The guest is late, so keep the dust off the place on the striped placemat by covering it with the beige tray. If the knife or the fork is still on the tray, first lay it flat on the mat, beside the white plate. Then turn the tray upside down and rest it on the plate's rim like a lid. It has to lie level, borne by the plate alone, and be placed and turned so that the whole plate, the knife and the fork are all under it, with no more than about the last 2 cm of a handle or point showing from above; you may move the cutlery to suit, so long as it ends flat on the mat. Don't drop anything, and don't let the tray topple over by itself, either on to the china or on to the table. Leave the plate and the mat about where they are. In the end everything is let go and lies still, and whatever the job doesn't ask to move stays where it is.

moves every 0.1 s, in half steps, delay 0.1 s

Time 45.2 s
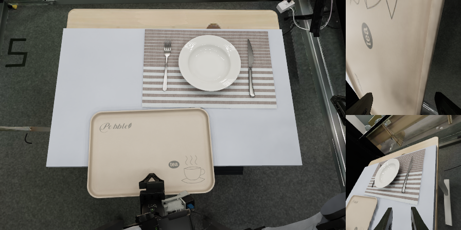C573 R610664313447538576577559524026 L489712260493578562503562422084

hold
L500502500500502502460
L500502500500502500460
L498502500500500500460
L498500500500500502460
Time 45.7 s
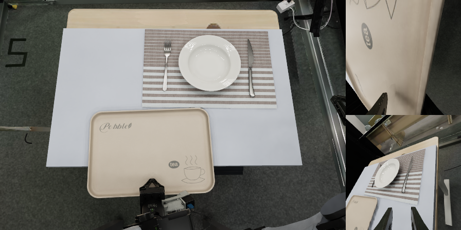C573 R610664313447538576577559524026 L489712260493578562503562422039

L500500500500500500467
L500502498498500500483
L503508492492502499484
L503510488490502499484
L503510488490502499485
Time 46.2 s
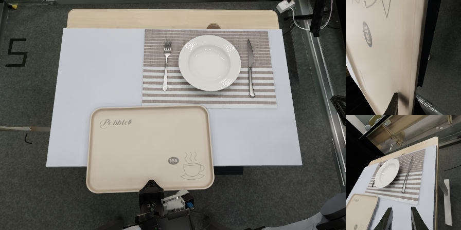C573 R610664313447538576577559524026 L488711262492575566503566425017

L503488490492502499490
L504464494494502498490
L508426501500502496490
L513400509506502494490
L520382521515500489488
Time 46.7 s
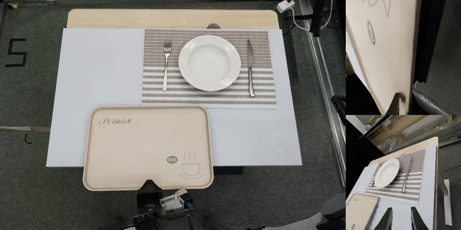C573 R610664313447538576577559524026 L486704263490573568501568427013

L524372528525498486490
L531372538532492478492
L536366547544486469493
L541360561553476456493
L537358567558470448493
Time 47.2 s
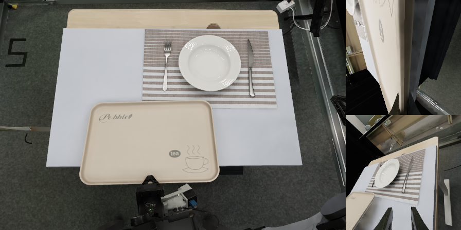C573 R610664313447538576577559524026 L489689266492568573506574433009

L535364572560464439493
L533366570558464438493
L531364568555462434493
L529366566553464432493
L527368564551464430493
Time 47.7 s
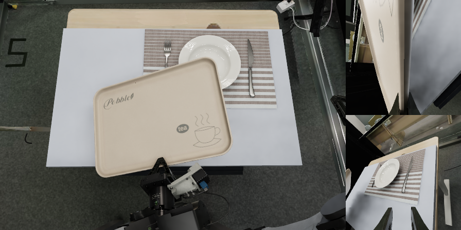C573 R610664313447538576577559524026 L497675277498549587543579456009

L523372562547466430493
L523374560543468431493
L522378559539470433493
L522382557533474431493
L522384555531476430493
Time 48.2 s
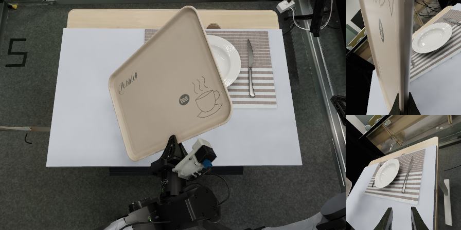C573 R610664313447538576577559524026 L505660289502529596580557482009

L524384554529480428493
L526386552525482426493
L528388552523486426493
L530388550522490422493
L534388550520494418493
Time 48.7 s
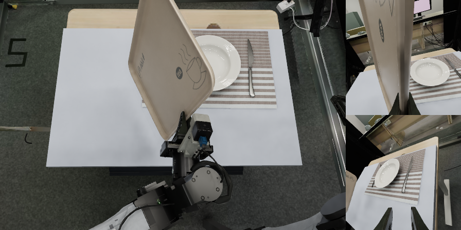C573 R610664313447538576577559524026 L511647300500514599598518497009

L538390549518498418493
L542392549516502417493
L542394549516504415493
L544402547516506413493
L544410547515506411493
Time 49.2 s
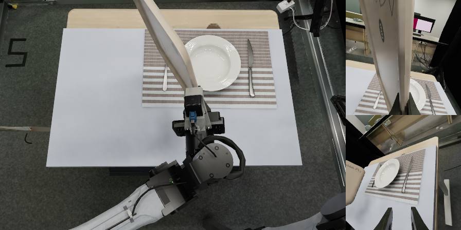C573 R610664313447538576577559524026 L518636311500507600597474502009

L544426547513508411493
L544438547513510411493
L544452547513512409493
L543460545511512409493
L545468545509512411493
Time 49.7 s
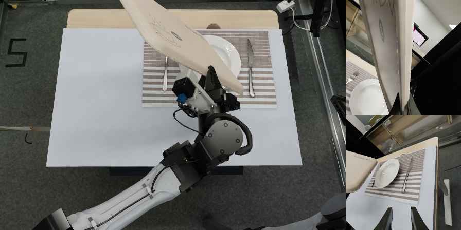C573 R610664313447538576577559524026 L525635321501503600573432502008

L545470545509514409493
L545472545509514409493
L543472545509514409493
L541474539510512417493
L539476533510512423493
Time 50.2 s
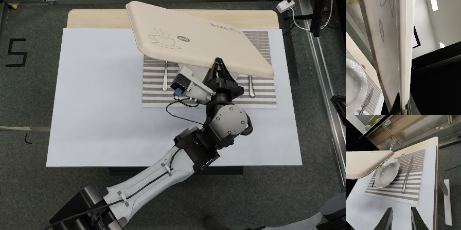C573 R610664313447538576577559524026 L531644331503503600536407502008

L532482524509510437493
L527484518510510447493
L521488512511508461493
L517496507510508471493
L512486503509508481493
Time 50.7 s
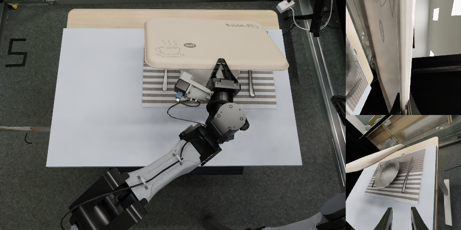C573 R610664313447538576577559524026 L535653336505501600508400500008

L510480501507508487493
L510472499507508489493
L510464499507508489493
L510464499507508491493
L510464499505508492493
